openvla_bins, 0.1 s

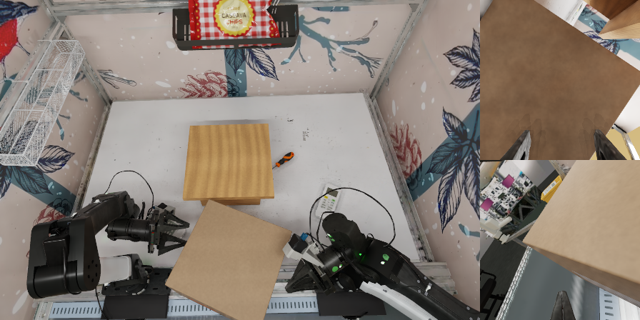R 121 307 663, -83 56 -1, -21 -29 93, 0. L -155 205 763, 98 13 14, 18 -88 -43, 60. Camera 899, -3 -52 -86

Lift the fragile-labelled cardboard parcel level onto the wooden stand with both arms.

127 126 132 130 130 131 0 129 130 128 126 130 129 163
